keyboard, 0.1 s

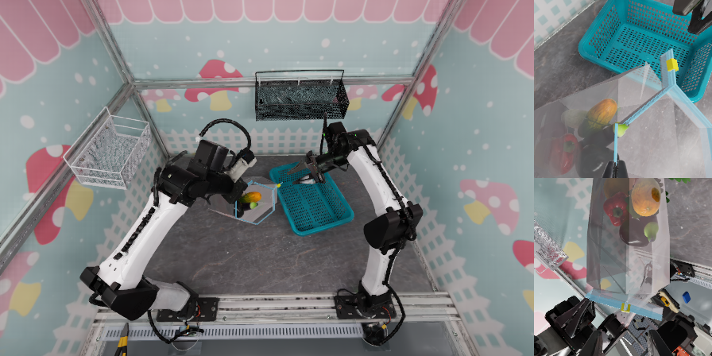R 87 559 460, -87 48 -13, 47 72 -51, 33. L -73 542 412, 47 73 50, 68 5 -73, 1. Camera 876, 0 77 63, 100 0 0

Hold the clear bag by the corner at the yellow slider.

R> a5 f5 w1 k1 l1 x8 L> x1
